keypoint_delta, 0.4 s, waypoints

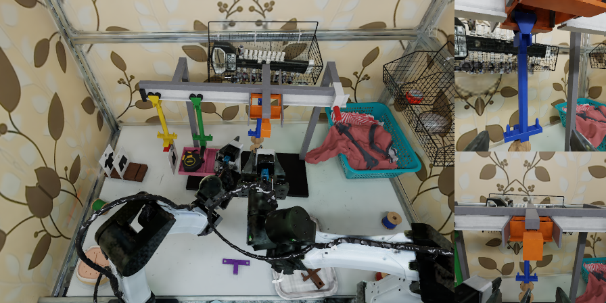R 71 482 370, 9 -13 99, 100 -1 -9, 43. L 48 594 499, 47 -29 83, 87 0 -49, 68. Camera 881, -2 78 62, 100 2 0

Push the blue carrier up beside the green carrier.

R504495499506498500497500500
